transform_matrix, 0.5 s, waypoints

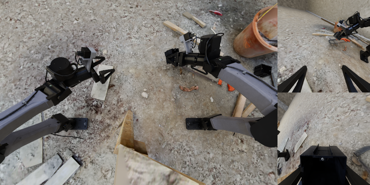R 361 -192 164, 43 67 -60, 44 -74 -51, 65. L 288 141 224, 53 -80 -29, -77 -60 22, 92. Camera 48 -10 714, 20 0 -98, 0 -100 0
right matrix: 0.787 0.442 0.431 0.361 0.049 -0.741 0.670 -0.192 0.615 -0.506 -0.605 0.164; gripper: 0.065
left matrix: 0.346 -0.773 0.532 0.288 -0.109 -0.597 -0.795 0.141 0.932 0.217 -0.290 0.224; gripper: 0.092

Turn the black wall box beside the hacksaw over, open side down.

right matrix: 0.867 0.199 0.456 0.322 -0.395 -0.281 0.874 -0.158 0.303 -0.939 -0.165 0.219; gripper: 0.037
left matrix: 0.073 -0.990 0.118 0.286 0.127 -0.108 -0.986 0.001 0.989 0.087 0.118 0.248
